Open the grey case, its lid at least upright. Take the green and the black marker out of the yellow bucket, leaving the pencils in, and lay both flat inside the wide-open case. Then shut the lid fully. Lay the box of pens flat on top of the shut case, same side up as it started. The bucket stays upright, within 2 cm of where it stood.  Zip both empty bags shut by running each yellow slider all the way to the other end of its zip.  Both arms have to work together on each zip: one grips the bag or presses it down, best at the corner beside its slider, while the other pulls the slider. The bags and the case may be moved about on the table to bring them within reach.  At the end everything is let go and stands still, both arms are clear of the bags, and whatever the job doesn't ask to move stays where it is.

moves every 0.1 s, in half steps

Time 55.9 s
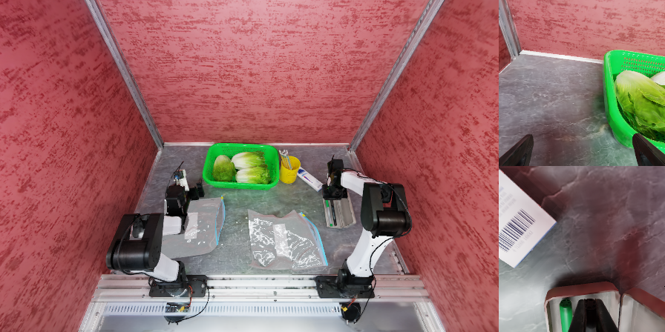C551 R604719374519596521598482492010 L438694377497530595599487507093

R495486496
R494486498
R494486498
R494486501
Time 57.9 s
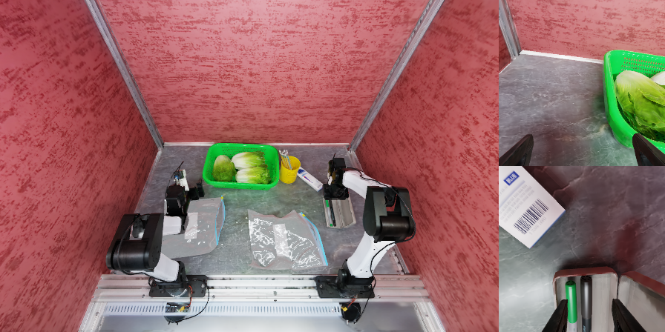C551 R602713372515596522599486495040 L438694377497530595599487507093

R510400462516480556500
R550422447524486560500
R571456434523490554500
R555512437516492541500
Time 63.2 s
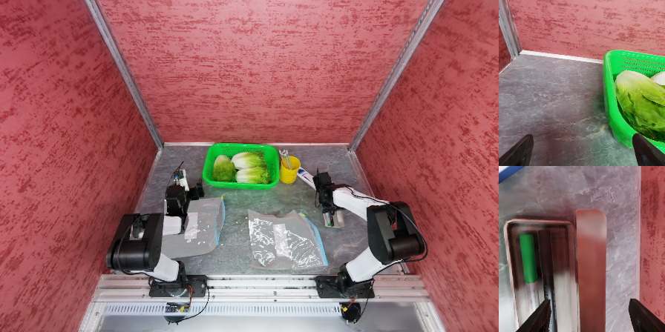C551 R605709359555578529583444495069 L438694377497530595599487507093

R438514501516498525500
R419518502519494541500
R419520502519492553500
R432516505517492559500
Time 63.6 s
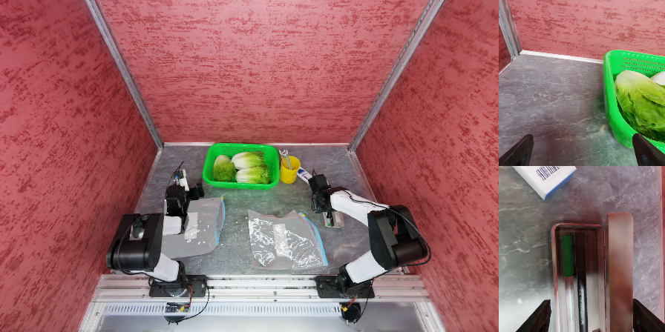C551 R595710359542583538590457493070 L438694377497530595599487507093

R437514509517490562500
R441518510517490562500
R447520512519492563500
R466526501513496554500
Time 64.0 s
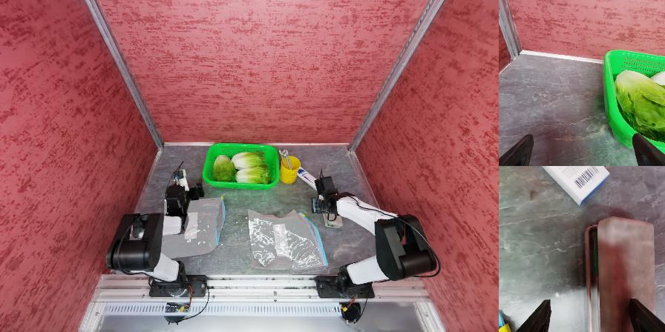C551 R589712360519588544598483493070 L438694377497530595599487507093

R483530492508500545500
R487520494506500531500
R484510500507498521500
R486508499503496515500
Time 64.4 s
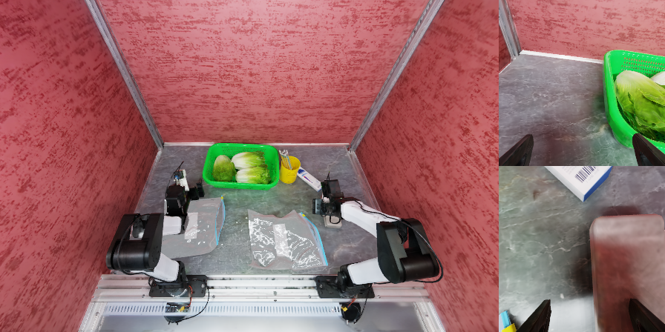C551 R589714359511588547599493490070 L438694377497530595599487507093

R487510497500496513500
R487510494501496511500
R487510494500496510500
R488510493500496510500
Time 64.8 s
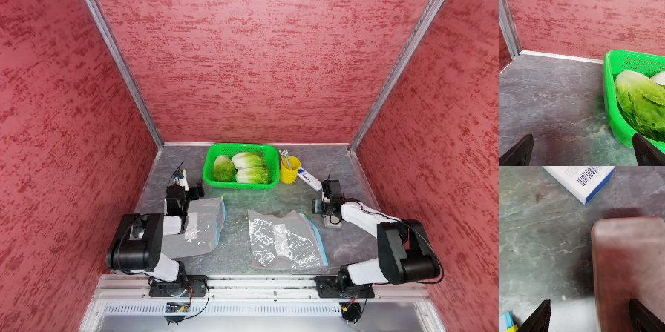C551 R589714360509587548599495490070 L438694377497530595599487507093

R488510493498496509500
R489512491497496508500
R489512491495496506500
R492512491493496505500
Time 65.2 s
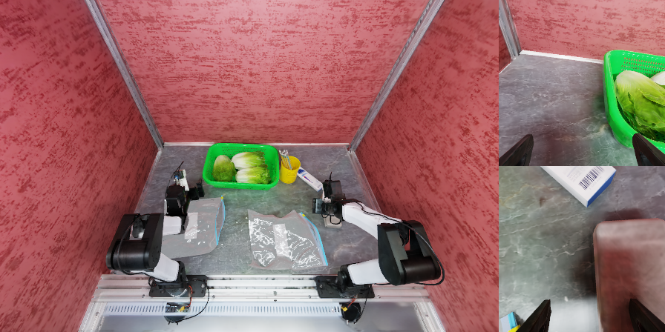C551 R589714360507587550599497490070 L438694377497530595599487507093

R492512491493496502500
R493512489493496502500
R492512488493496502500
R486486504496484505488 L519546464461494504460
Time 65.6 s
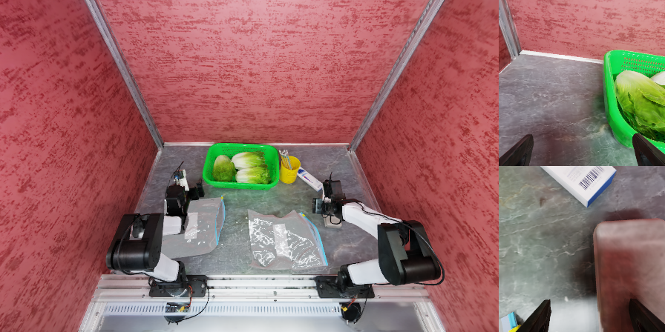C551 R589714360507587550600498490067 L438695377497531595599487507084

R481458518501470506488 L539594426419486509460
R471448566519448508493 L576572420409490512460
R469438613541434507500 L593544425413492513471
R474452633549430506500 L601546440424496511481
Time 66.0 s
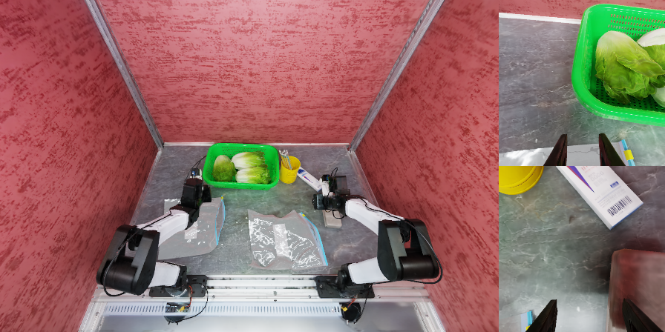C551 R585710367489583554599506511058 L455697371499559581600493506028

R474462635549430506500 L607558449433498511495
R475464631547430505500 L584578462447498509500
R474462630550432504500 L564584471460500509500
R478464628550434504500 L525556481477496507500
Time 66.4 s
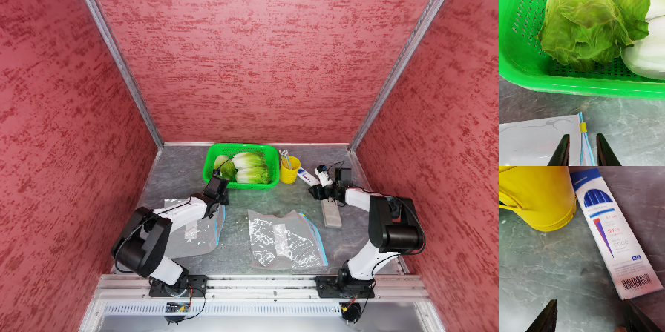C551 R583710385466572560591509541058 L472707367501577564600497502025

R481470620547436505500 L507522495489496507500
R493478615539450503500 L499498502499496504500
R505484606530464501500 L498494503
R504484572522478497500
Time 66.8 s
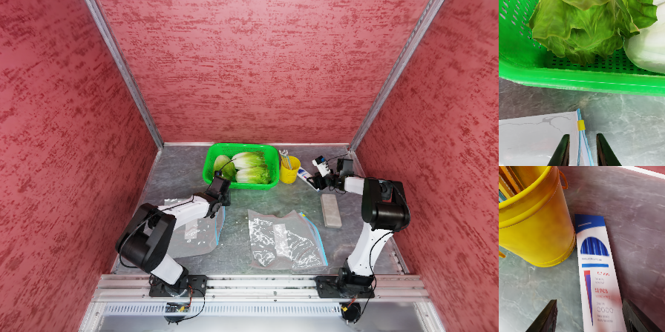C551 R582710401449561561579506560058 L472708367500578562600497503025

R502486540515486497500
R499488514511492496500
R502490514508496496500
R503492515507498495500
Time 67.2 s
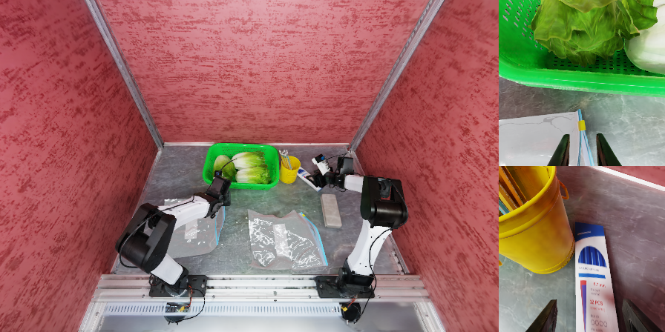C551 R582709402446559560577505564058 L472708367499578563600499503025

R504492514507498495500
R506492515507498495500
R504496511504500495500
R504500508
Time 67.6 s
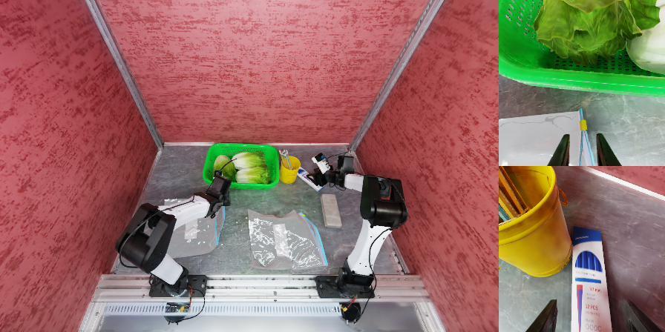C551 R582708404447558561576502565058 L472708367498578562600499504025

R503502502
R503504502
hold
hold
hold
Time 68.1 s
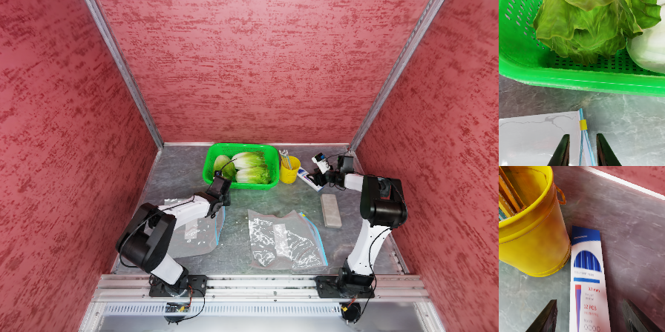C551 R582708404447559561576501565058 L472708367498578562600499504025

hold
hold
hold
hold
R495522503 L501524506
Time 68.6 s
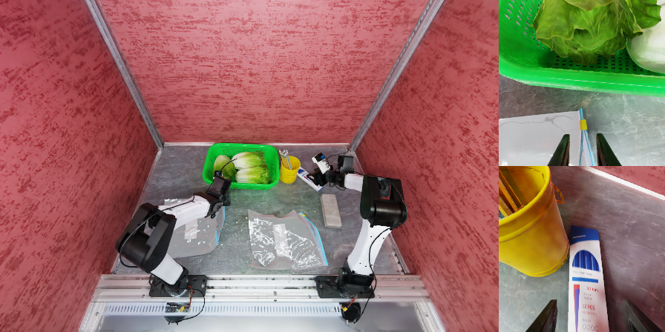C551 R582708404448559562577501564058 L472708367498578562600499504025

R494542508500498500500 L501542511498498499500
R494542508 L500542513
R493534509 L500540513
R489520514 L499530514505496497500
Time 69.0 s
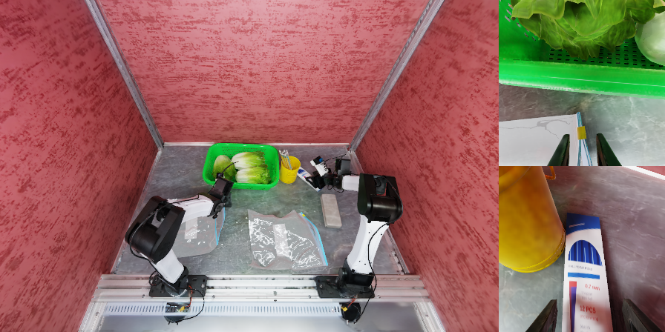C551 R583716405448560561577502564058 L472714369497580560600500504025

R488514516 L497532513505496497500
R486516514 L494534508
R486512512 L492524504
R486510512 L493514499
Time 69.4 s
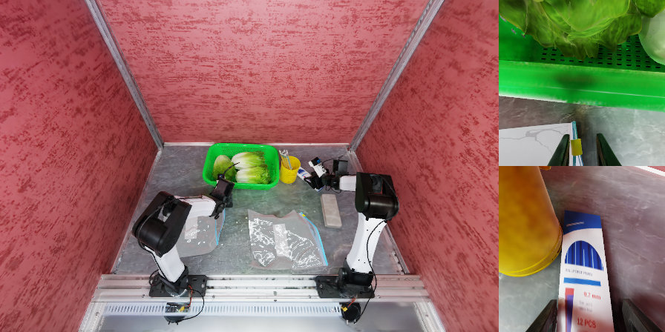C551 R581719407448560561576500565058 L473718370497579561600500505025

R484508513 L491506498
R484510513 L490508497
R486510512 L489508494
R488508508 L491508493
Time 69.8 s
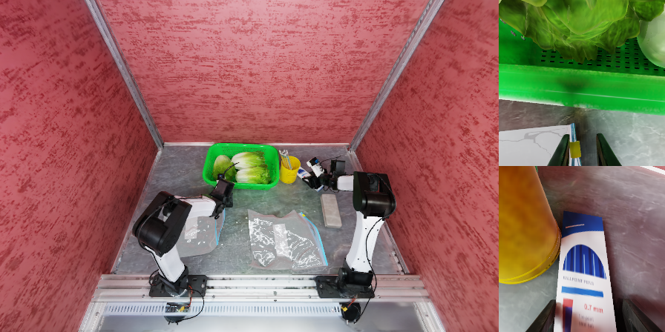C551 R580721409448559561576500565058 L473718371498579562600499505025

R491504505 L492508494
R493500505 L493502499
R493502502 L496500502
R493500499 L496498502
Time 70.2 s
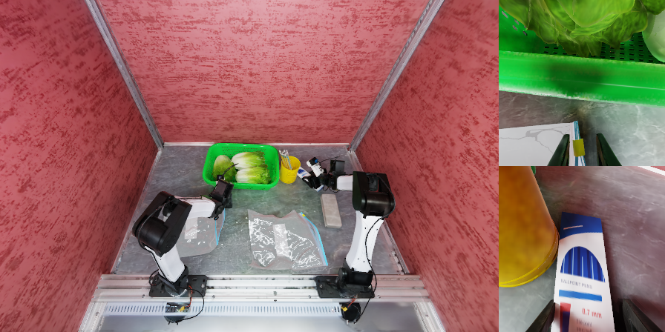C551 R580721409448559562576499565058 L473719370498579562600499505025

R493502499
R493502499
R493502499
R496502499
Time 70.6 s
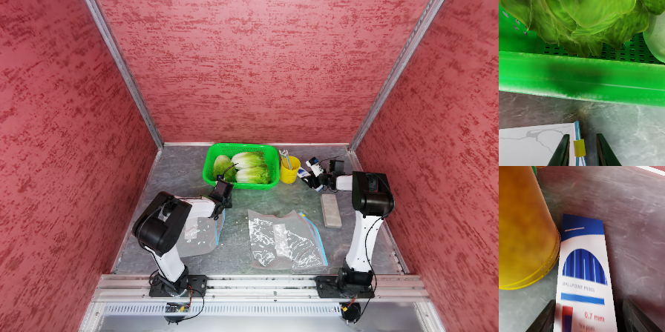C551 R579721409448559562576500565058 L472719370497579562600499506025

hold
hold
hold
hold
hold
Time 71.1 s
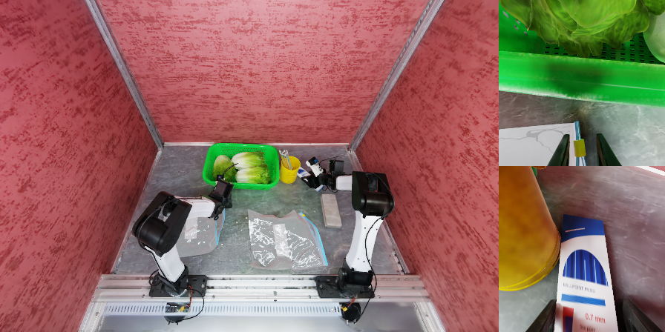C551 R579721409448559562576500565058 L472719370497579562600499506025

R500502497500498500460 L498500499500500500474
R500502497500498500460 L500500500500500500474
R501500498500498500460 L500500500500500500490
R501502498500498500460 L500500500500500500490
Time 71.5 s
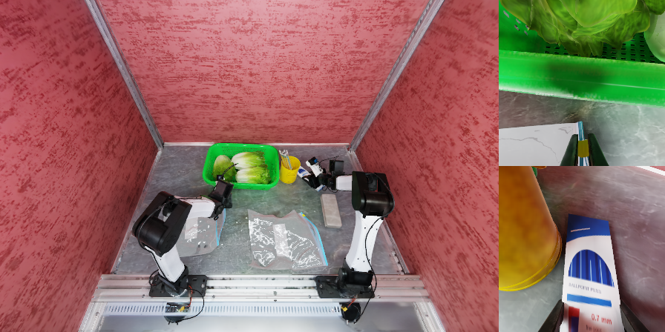C551 R579721409447559562576500565044 L472719370497579562600499506010

R501500498500498500460 L500500500500500500490
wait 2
R507478491494500501490 L492498471
R514454483489500501490 L485496445500502500490
R531416481494510501490 L471496424500504500490
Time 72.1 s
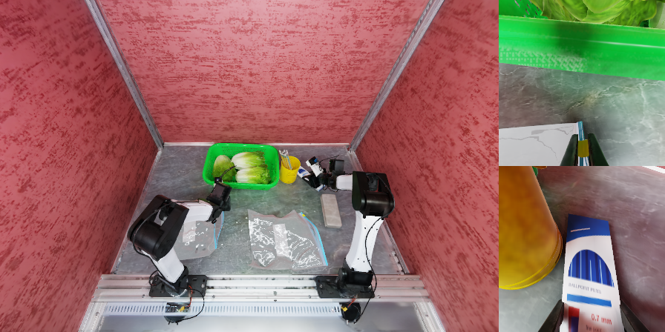C551 R579720409447560560576502565044 L470719365497578562600499506010

R549382483504524501490 L467496423
R563384456516546500490 L480498451
R571406426518564499490 L495496478
R567448393512572502490 L505496497
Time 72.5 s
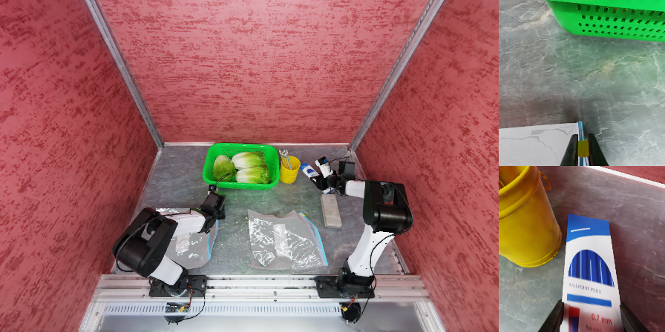C551 R587710396460561569587502549044 L466719357497579562600499506010

R568466388510574500490 L507496501
R571468388508576499490 L507496501
R574468385510576497490 L507496501
R569462391515572497490 L507496501
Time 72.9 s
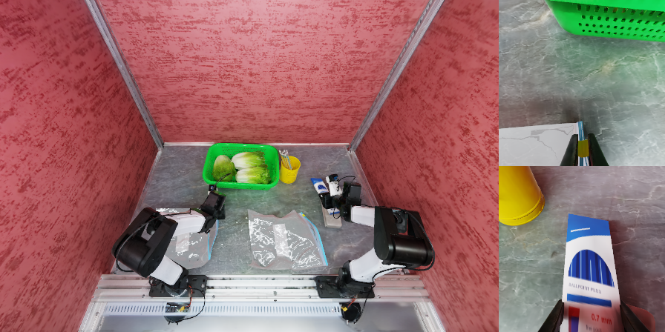C551 R595711373485564575598502518044 L466719357497579562600499506010

R562462393518568497490 L504496501
R546468429522552497490 L504496501
R528474461527534498490 L504498501
R517506482516520500490
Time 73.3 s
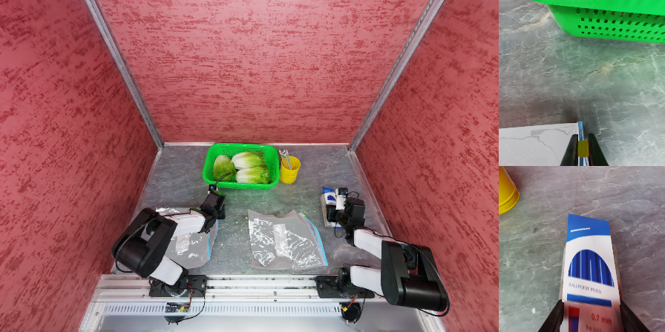C551 R600711359502561579600500498044 L466719357497578562600499505010

R509528489506510499490
R504514501506506499490
R505510497503506500490
R504508488500506500490
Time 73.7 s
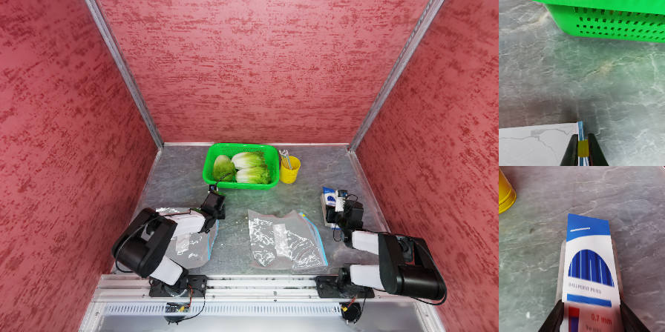C551 R600712360503558581600499497044 L466719357498578562600499505010

R504508488497506500490
R504510488497506500490
R504510488497506500490
R504510488497506500490
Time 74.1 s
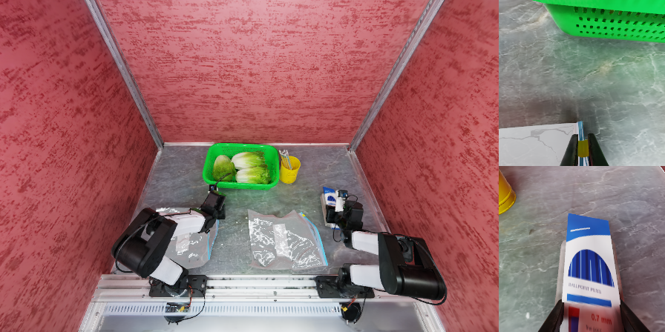C551 R600712360504557582600499496044 L466719357498578562600499505010

R504510488496506502490
R502510488496504502490
R502512488
R500512490
